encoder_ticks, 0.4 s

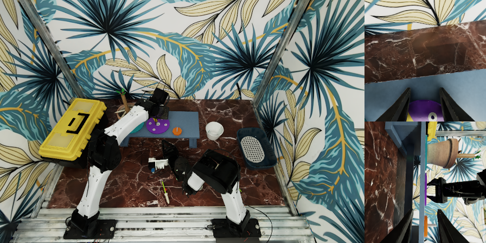R joints 50 117 34 83 22 -91, 343 12 123, 88 48 0, 0 0 100, 44. L joints -30 135 128 -47 -13 -18, 539 39 134, 60 -9 -80, -15 -99 0, 50. Camera -115 -56 882, 62 -2 -78, -1 -100 2
2615,3375,2437,2997,2296,1008,44,1704,3588,3506,1513,1899,1845,50

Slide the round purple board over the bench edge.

2615,3375,2437,2997,2296,1008,45,1705,3578,3490,1515,1898,1847,50
